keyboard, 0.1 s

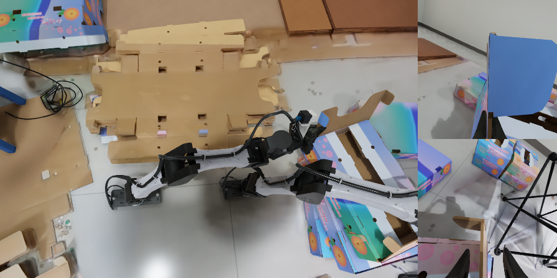R 693 650 23, 83 56 6, 33 -40 -86, 36. L 390 695 313, 91 -12 40, 34 -38 -86, 3. Camera 1017, 3 93 36, 100 -3 0

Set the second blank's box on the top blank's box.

L> z14
